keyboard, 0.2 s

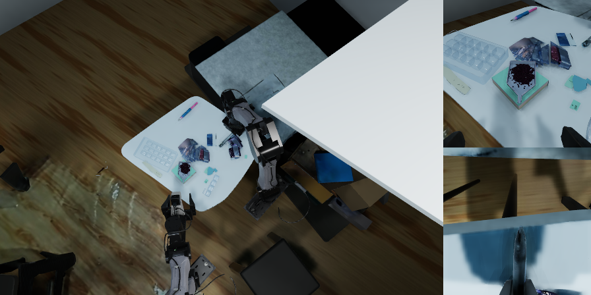R 56 1353 494, 1 100 -2, 75 -2 -67, 10. L -170 1262 179, -5 42 91, 100 -1 6, 80. Camera 1368, 0 96 29, 100 0 0

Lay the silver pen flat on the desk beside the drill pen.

R> a8 r25 w4 x5
